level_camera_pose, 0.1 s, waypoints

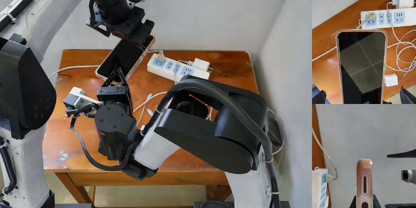R -73 543 426, -1 -2 100, -9 -100 -2, 14. L -57 486 486, 16 97 19, 87 -5 -48, 92. Camera 699, 2 84 54, 100 -3 0
R482636356499498600491400498014 L486621372516597519587495452092

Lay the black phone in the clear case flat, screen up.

R482636356499498600492400498000 L486624373516597518587495452092
